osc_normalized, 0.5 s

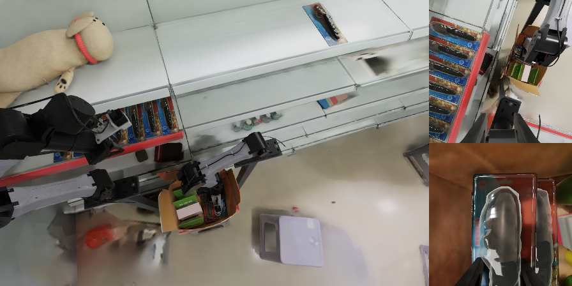R -97 -104 -400, -41 3 -91, 13 99 -2, 40. L 55 162 271, 15 -40 -90, -94 -34 0, 30. Camera -233 -52 816, 37 -10 -92, -27 -96 0

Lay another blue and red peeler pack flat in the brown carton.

[-0.004, -0.002, -0.078, 0.000, -0.001, -0.002, 1.00, 0.000, 0.000, 0.000, 0.000, 0.000, 0.000, 0.35]
